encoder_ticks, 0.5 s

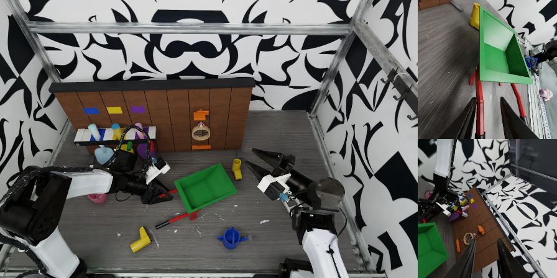R joints -7 46 24 45 -65 -36, 241 -182 339, 51 84 16, 40 -40 82, 37. L joints -19 100 46 -7 53 19, 275 68 66, 0 -85 -53, -79 -33 52, 42. Camera -127 -58 870, 63 -2 -78, 0 -100 2
1965,2575,2323,2555,1313,1636,37,1827,3181,2567,1964,2656,2263,42

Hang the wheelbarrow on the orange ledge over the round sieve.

1965,2575,2323,2555,1313,1636,39,1816,3199,2566,2005,2627,2243,42
